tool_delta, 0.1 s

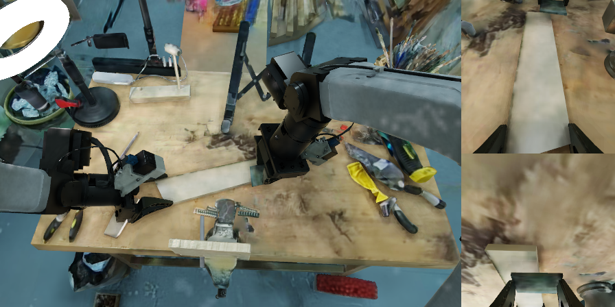R 79 526 261, -27 96 -6, 23 0 -97, 41. L -121 556 231, 82 53 22, 27 -2 -96, 58. Camera 570, 2 87 50, 100 -2 0

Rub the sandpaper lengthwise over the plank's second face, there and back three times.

R487483506498501488487 L500500500500500500488
